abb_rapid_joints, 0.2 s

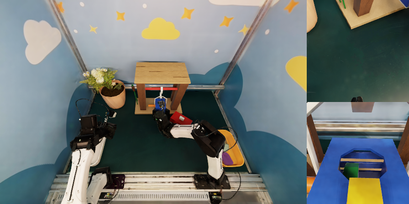R joints 47 116 63 32 41 16, 442 -13 138, 96 4 -28, 3 -100 -2, 74. L joints 10 48 48 -44 26 23, 256 269 221, 68 -33 -65, -43 -90 0, 0. Camera -105 57 884, 64 -2 -77, 0 -100 2
T_ROB_R: MoveAbsJ [47.0,115.8,63.3,31.6,41.1,15.6], vmax, fine, tool0;
T_ROB_R: g_MoveTo 74.2;
T_ROB_L: MoveAbsJ [9.8,48.2,47.6,-44.2,26.4,22.7], vmax, fine, tool0;
T_ROB_L: g_MoveTo 0.0;

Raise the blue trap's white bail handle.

T_ROB_R: MoveAbsJ [46.9,117.9,62.9,35.1,40.8,14.4], vmax, fine, tool0;
T_ROB_R: g_MoveTo 57.0;
